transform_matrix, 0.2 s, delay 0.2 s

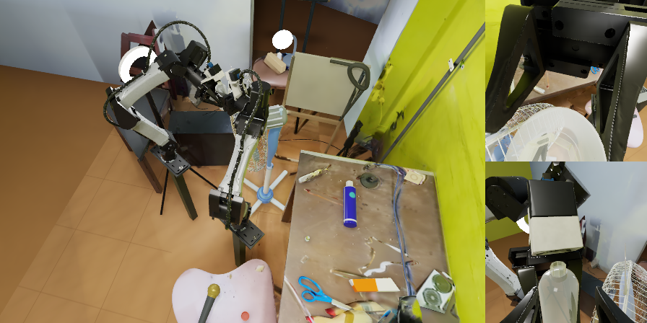R 198 29 433, 9 99 -14, 99 -10 -2, 56. L 187 28 387, 11 -93 -35, -98 -15 10, 36. Camera -278 -524 1127, 38 37 -85, 70 -71 0
right matrix: 0.037 0.995 0.093 0.198 0.138 -0.098 0.986 0.029 0.990 -0.024 -0.141 0.433; gripper: 0.056
left matrix: 0.144 -0.983 0.111 0.187 -0.332 -0.154 -0.931 0.028 0.932 0.097 -0.349 0.387; gripper: 0.036

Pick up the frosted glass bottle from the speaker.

right matrix: 0.028 0.995 0.091 0.198 0.137 -0.094 0.986 0.037 0.990 -0.016 -0.139 0.435
left matrix: 0.151 -0.979 0.136 0.192 -0.343 -0.181 -0.922 0.030 0.927 0.093 -0.363 0.384; gripper: 0.000
